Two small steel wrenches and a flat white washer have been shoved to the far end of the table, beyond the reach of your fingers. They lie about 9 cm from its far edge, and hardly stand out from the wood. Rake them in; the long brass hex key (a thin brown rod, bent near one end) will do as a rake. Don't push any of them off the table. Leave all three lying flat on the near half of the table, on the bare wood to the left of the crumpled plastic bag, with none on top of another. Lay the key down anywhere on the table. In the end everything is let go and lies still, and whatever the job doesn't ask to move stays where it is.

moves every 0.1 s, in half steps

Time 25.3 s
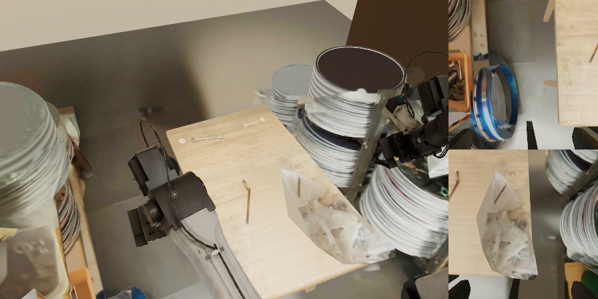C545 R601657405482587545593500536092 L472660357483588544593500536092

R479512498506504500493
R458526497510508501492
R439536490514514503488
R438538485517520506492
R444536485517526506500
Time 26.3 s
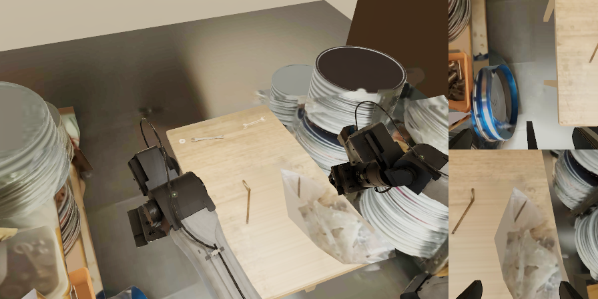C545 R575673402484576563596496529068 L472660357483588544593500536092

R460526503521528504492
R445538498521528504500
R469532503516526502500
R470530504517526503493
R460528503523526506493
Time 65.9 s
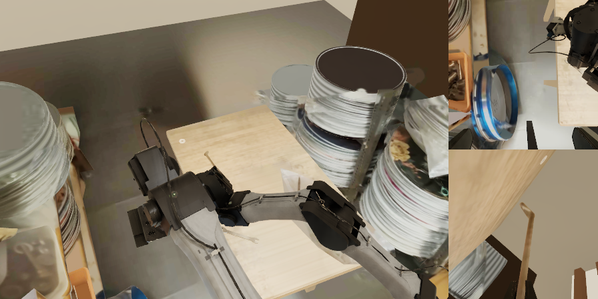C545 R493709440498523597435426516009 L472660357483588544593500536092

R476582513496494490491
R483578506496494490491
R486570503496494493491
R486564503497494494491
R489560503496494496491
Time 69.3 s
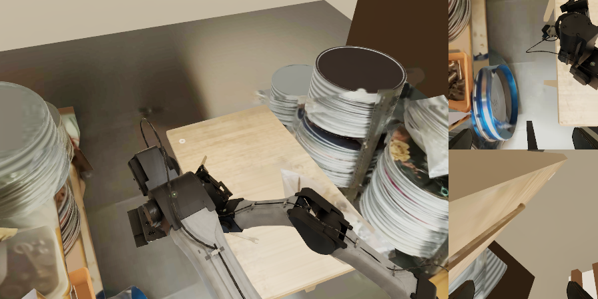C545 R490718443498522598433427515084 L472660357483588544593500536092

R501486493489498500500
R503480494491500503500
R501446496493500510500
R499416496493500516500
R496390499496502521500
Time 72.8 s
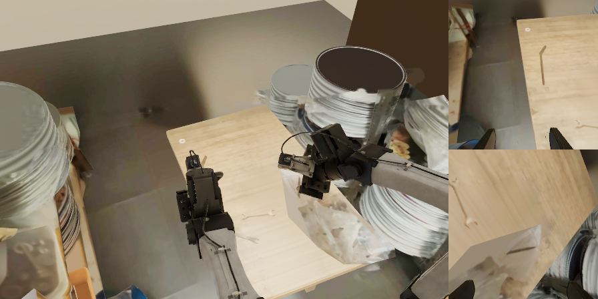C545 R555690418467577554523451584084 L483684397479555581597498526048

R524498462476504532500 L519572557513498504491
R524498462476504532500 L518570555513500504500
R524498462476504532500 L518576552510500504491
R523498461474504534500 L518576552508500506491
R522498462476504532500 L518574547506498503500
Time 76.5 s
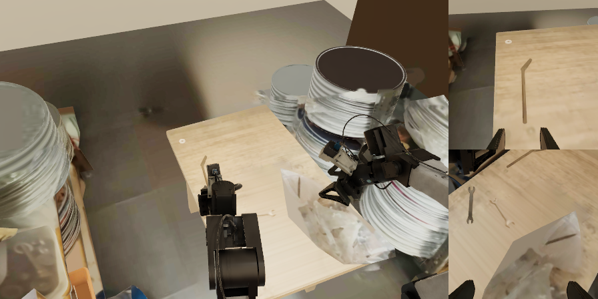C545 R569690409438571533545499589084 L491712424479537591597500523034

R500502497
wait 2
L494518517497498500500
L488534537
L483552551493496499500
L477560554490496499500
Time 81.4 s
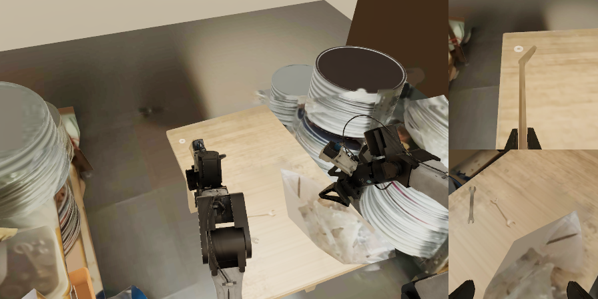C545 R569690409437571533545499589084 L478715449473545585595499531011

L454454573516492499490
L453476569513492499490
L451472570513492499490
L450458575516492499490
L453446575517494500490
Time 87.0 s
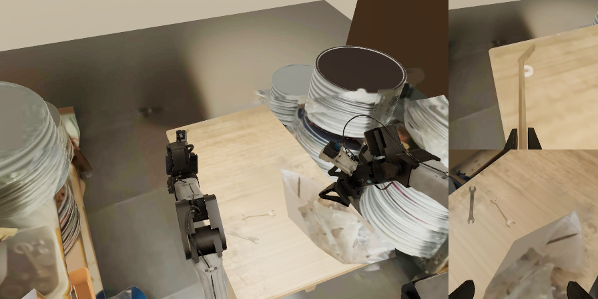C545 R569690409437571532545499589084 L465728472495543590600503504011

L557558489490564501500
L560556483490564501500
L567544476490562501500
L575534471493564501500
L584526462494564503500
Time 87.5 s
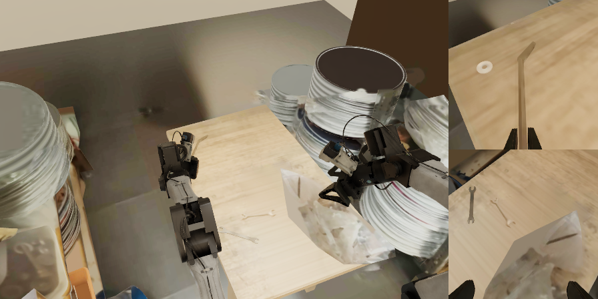C545 R569690409437571532545499589084 L472730470522548585596502474011

L587522454496564501500
L585522444496562501500
L584512440497562503500
L583512430497562503500
L580510424497562503500
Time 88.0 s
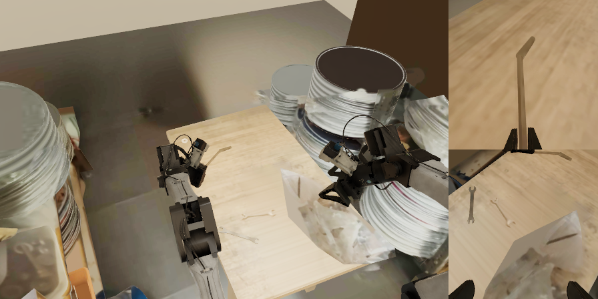C545 R569690409437571532545499589084 L486731459551552568580501440011

L574510421500560503500
L569510419501558504500
L561510417504554504500
L556512417506552506500
L550514414506548506500
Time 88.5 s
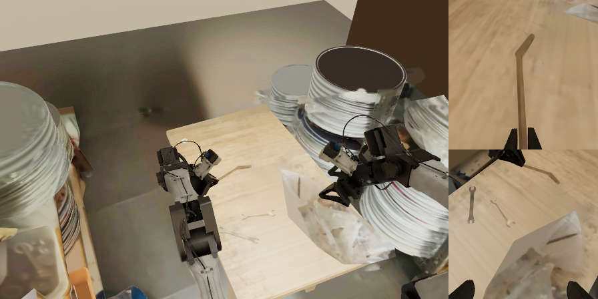C545 R569690409437571532545499589084 L495731444569554547557499418011

L546518413506544506500
L539520414504532504500
L536522417503522503500
L532524421499514501500
L527524428496508501500
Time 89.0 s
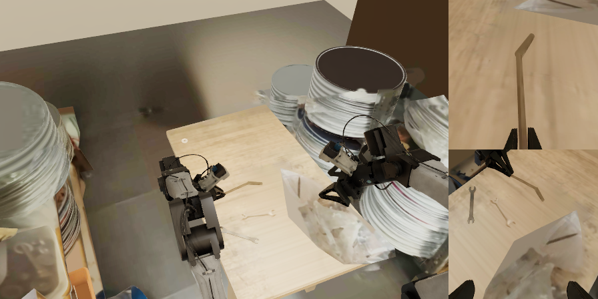C545 R569690409437571532545499589084 L501731431575554539543504410011

L526524435493506501500
L523524438490504501500
L514518461490504501500
L510514479492502500500
L506510492492502500500
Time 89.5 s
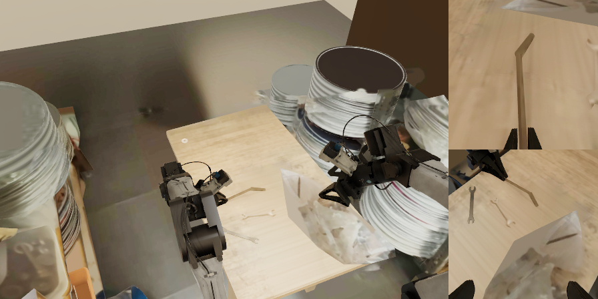C545 R569690409437571532545499589084 L502731426575554538542505410011

L504508496492502500500
L503508503494502500500
L504510504494502497500
L508518500492504494500
L510526493490504493500
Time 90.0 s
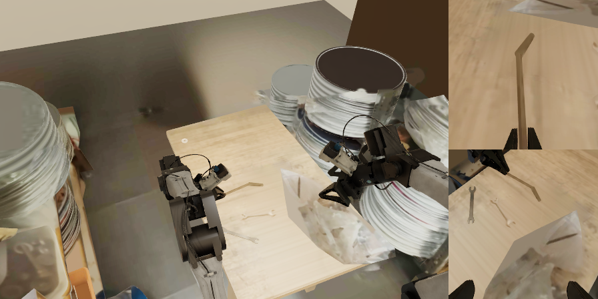C545 R569690409437571532545499589084 L501727429573557539543506410011

L513530490493504493500
L513528487493504493500
L514526486493504493500
L514526486493504493500
L514526486493504493500
L514526486492504491500
L514526486492504491500
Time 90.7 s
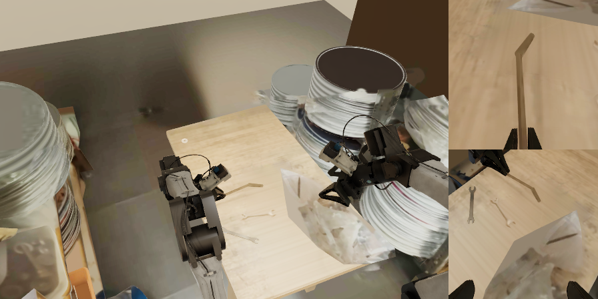C545 R569690409437571532545499589084 L501729429573557538542505410011

L511522489493502493500
L511514492496502493500
L511512492497502494500
L511512492494502494500
L513512490494502494500
L511512492496502493500
L511512492496502493500
L513512490494502494500
L511512492494502494500
L511512492496502493500
L511512492496502493500
L511512492494502494500
L511512492494502494500
L511512492496502493500
L511512492497502494500
L511512492496502493500
L511512492494502494500
L513512490494502494490
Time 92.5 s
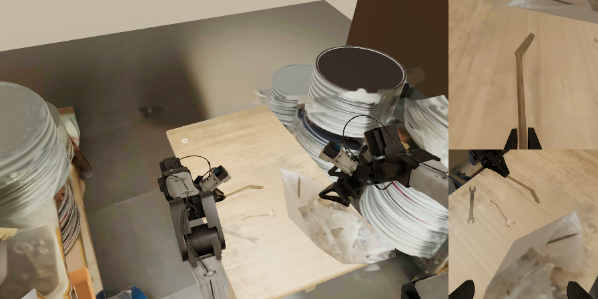C545 R569690408437571532545499589084 L501730428573557537542504410011

L511512492496502493490
L506492497496496493490
L501472501496490493490
L491442514497478491490
L483414520497466491490
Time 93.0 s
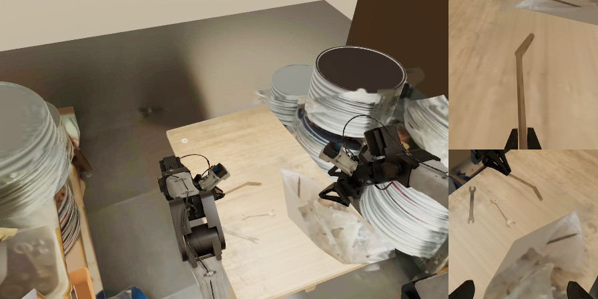C545 R569690408437571532545499589084 L500728431571557542548505412011

L471410528496456490490
L464418532494450489490
L462452532492446486490
L460486528485444484490
L459504527483444483490
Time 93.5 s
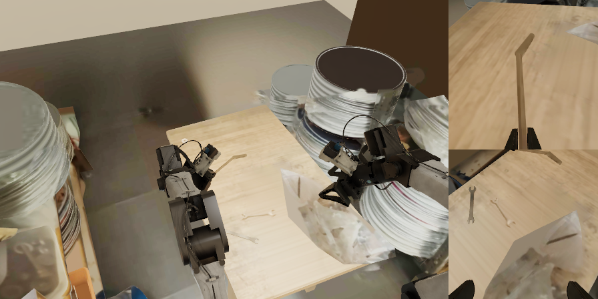C545 R569690408437571532545499589084 L492717441558552563569510428011

L456504529485442484490
L456498532487442484490
L454498534489442486490
L456500535492442486490
L454506536492442489490
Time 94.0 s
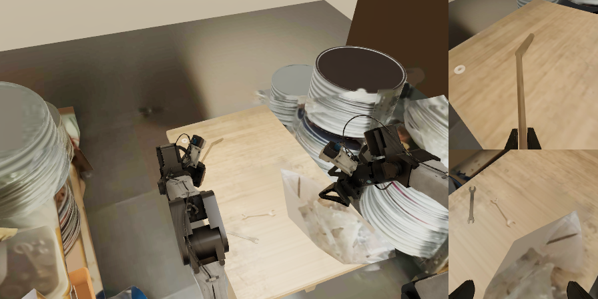C545 R569690408437571532545499589084 L482716450535550579590505456011

L457516536490442487490
L461522541492444489490
L459524549496444490490
L454526551496442490490
L453528549497442491490
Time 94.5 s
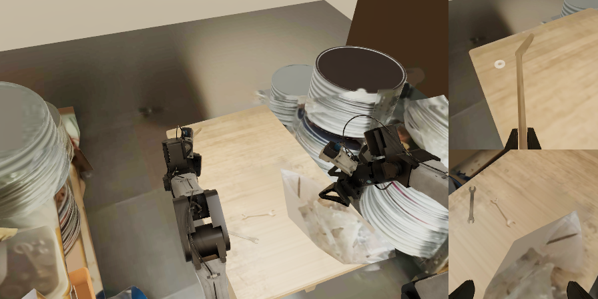C545 R569690408437571532545499589084 L472716460507550587600500492011

L450524549499440493490
L453534546499444493490
L454548542497446494490
L470572524494460494490
L484584507494474497490
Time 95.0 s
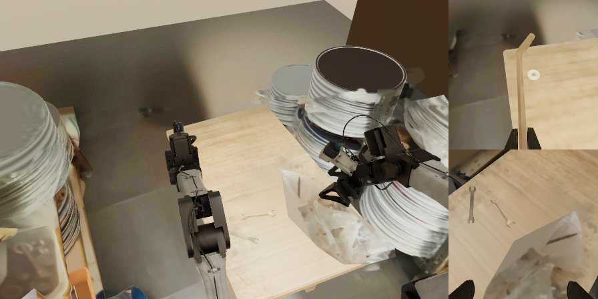C545 R569690408437571532545499589084 L464719468484548586598498519011

L496578499494484497490
L501564499496492499490
L509558497496494499490
L511558497
L511560494493498499490
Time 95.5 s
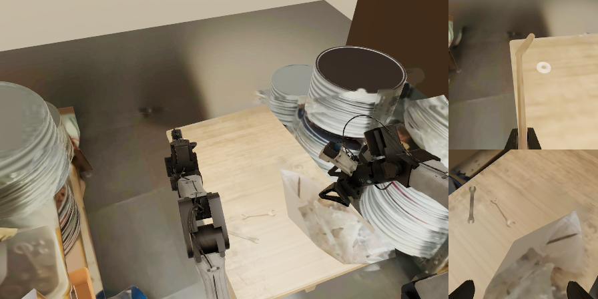C545 R569690408437571532545499589084 L462727469479548585597498525011

L513556493493498499490
L513556493493498499490
L513554493493498499490
L514560492493498499490
L514564492492498497490
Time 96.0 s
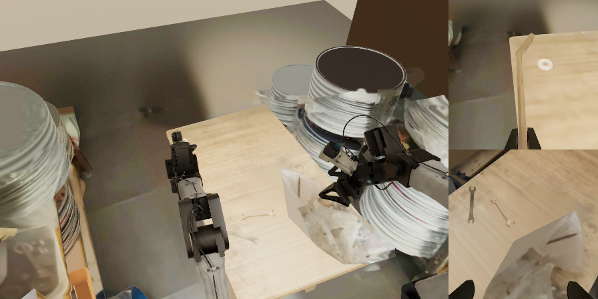C545 R569690408437571532545499589084 L462729469479547586597498525011

L513562490492498497490
L513556490492498497490
L513552490492498497490
L514552489490498499490
L514552489490498499490
L514552489490498499490
L514552489490498499490
L514552489490498499490
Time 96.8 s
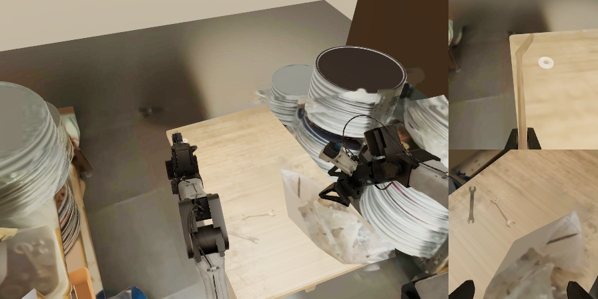C545 R569690408437571532545499589084 L462730470478547586597498526011

L513550490492500497490
L513550490490500496490
L511550489490502496490
L511548489490502496490
L511548489490502496490
L511548489490502496490
L511550489490502496490
L511548489490502496490
L511548489490502496490
L511548489490502496490
L511548489490502496490
L511548489490502496490
L514538486487504496509
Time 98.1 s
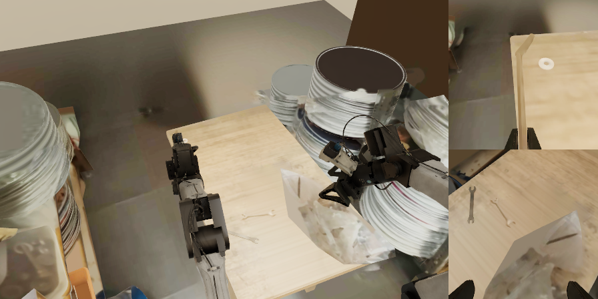C545 R569690408437571532545499589084 L462730470477546586596498526011

L517528483484506496500
L521520479484508496500
L526508478486510497500
L537508472486516497500
L545508469489522497500
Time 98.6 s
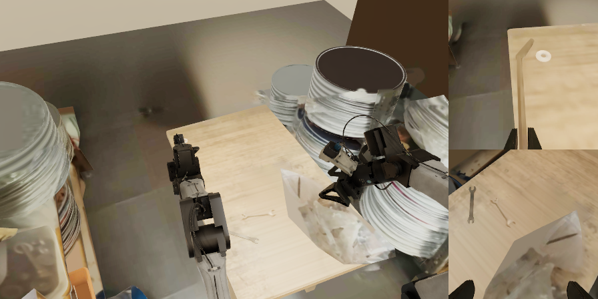C545 R569690408437571532545499589084 L464731467479549585597498525011

L541508476490520499500
L543508478490524499500
L543508478492528497500
L545508478492530497500
L543508478492530497500
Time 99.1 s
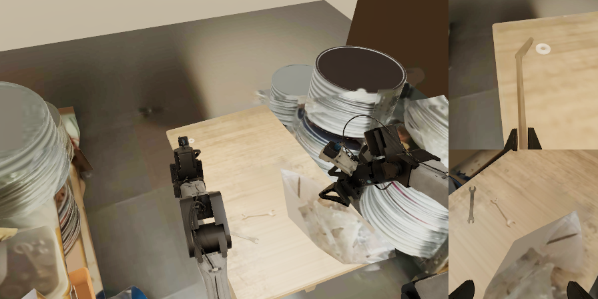C545 R569690408437571532545499589084 L468731464487550585599498516011

L536508479492526497500
L533508479492524497500
L530508476492524497500
L528508475492524497500
L524508476492522497500
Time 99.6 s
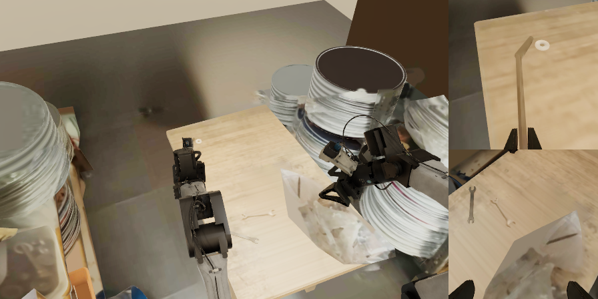C545 R569690408437571532545499589084 L472731463496551586600498506011

L519508479493516499500
L514508483494512497500
L511508483494510497500
L510508485494510497500
L510508485494510497500
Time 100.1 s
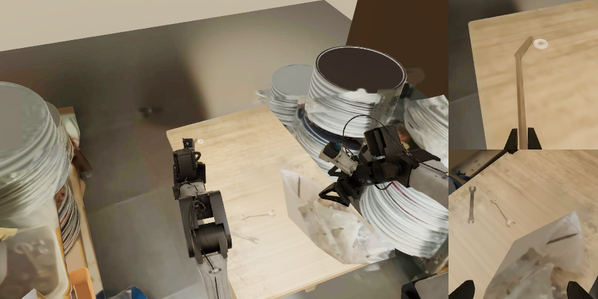C545 R569690408437571532545499589084 L473731462498551586600498503011

L509508486494508497500
L509508486493508499500
L509508486493508499500
L509512489493514499500
L509516494493518499500
L510520499493524499500
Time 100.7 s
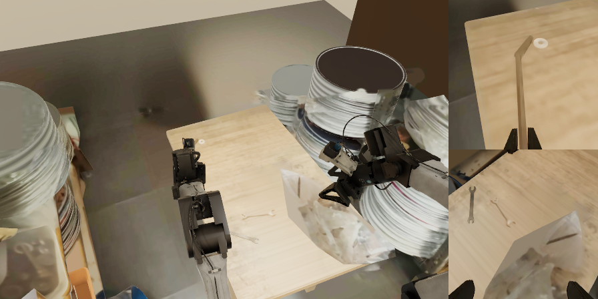C545 R569690408437571532545499589084 L473731462501552585600498500011

L507524504494526497500
L507526510494532497500
L508526511494536497500
L510526504494542500500
L511528497494544500500
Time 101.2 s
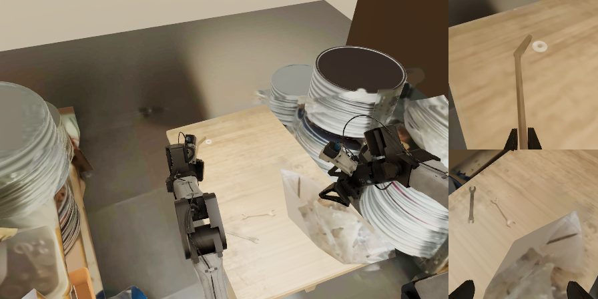C545 R569690408437571532545499589084 L475731466518553583598496482011

L517528486494544500500
L521528479497542500500
L519528479497532500500
L517526478496524501500
L517524478494520500500
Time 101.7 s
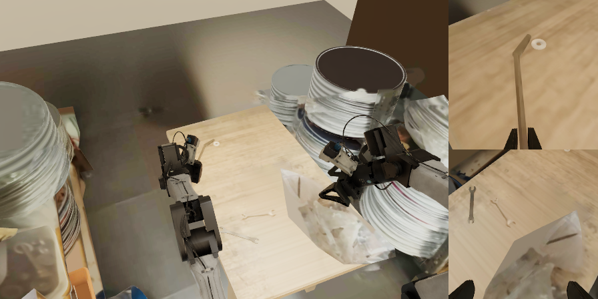C545 R569690408437571532545499589084 L477731465531553579594497465011

L517524475493520499500
L514524477493516499500
L513522479493514499500
L514522477493514499500
L511522480493512499500
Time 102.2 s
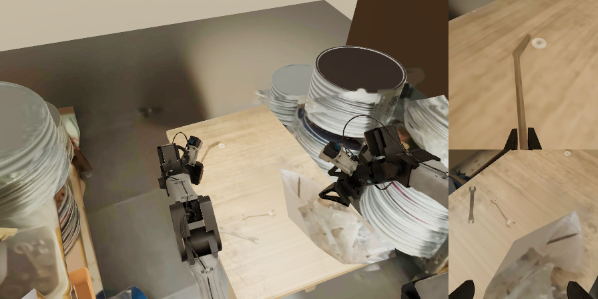C545 R569690408437571532545499589084 L480731463538553576590497457011

L507522482493508499500
L504522484493506499500
L504522484493504499500
L503522486493504499500
L502522484492504500500
L503522486493504499500
L503522486493504499500
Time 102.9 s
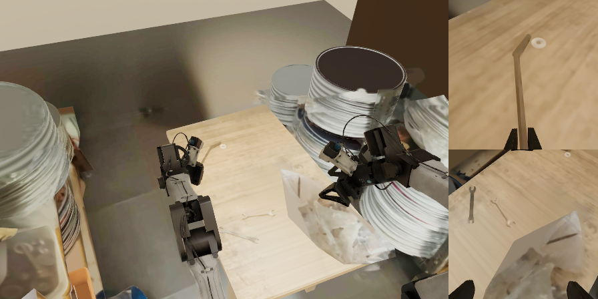C545 R569690408437571532545499589084 L480731462539553575589498455011

L502522484493504499500
L502522484493504499500
L510518485493506499500
L517514483492508500500
L528512480492512500500
L538508479492514500500
L550506476493520499500
L562506472493524499500
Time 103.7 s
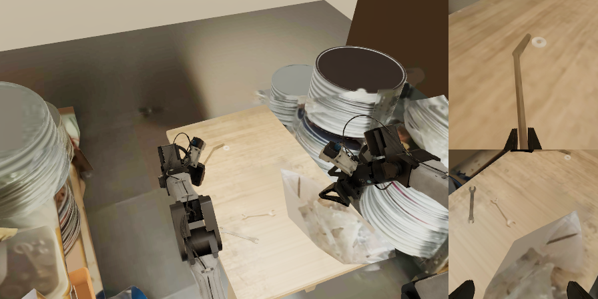C545 R569690408437571532545499589084 L483731461543554572587497451011

L575506465494532500500
L582506461494538500500
L584506454494540500500
L582506453497542500500
L580506450499542501500
